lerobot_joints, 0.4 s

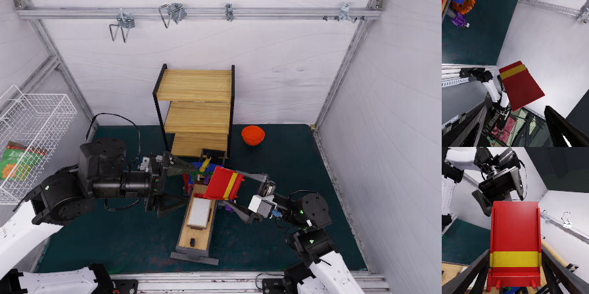R joints 22 35 31 20 -46 -27, 171 -103 360, 35 92 19, 70 -39 60, 79. L joints -51 65 86 -45 25 -98, 150 10 406, 21 -90 -37, 38 -27 88, 91. Camera -139 -67 873, 66 0 -75, -1 -100 0
{"right_j1.pos": 22.3, "right_j2.pos": 34.8, "right_j3.pos": 31.0, "right_j4.pos": 19.8, "right_j5.pos": -46.1, "right_j6.pos": -26.6, "right_grip.pos": 85, "left_j1.pos": -50.7, "left_j2.pos": 65.1, "left_j3.pos": 86.3, "left_j4.pos": -45.3, "left_j5.pos": 24.5, "left_j6.pos": -98.2, "left_grip.pos": 98}

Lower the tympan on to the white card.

{"right_j1.pos": 25.7, "right_j2.pos": 55.8, "right_j3.pos": 32.1, "right_j4.pos": 56.0, "right_j5.pos": -57.2, "right_j6.pos": -38.6, "right_grip.pos": 41, "left_j1.pos": -50.7, "left_j2.pos": 65.1, "left_j3.pos": 86.2, "left_j4.pos": -45.3, "left_j5.pos": 24.5, "left_j6.pos": -98.2, "left_grip.pos": 99}
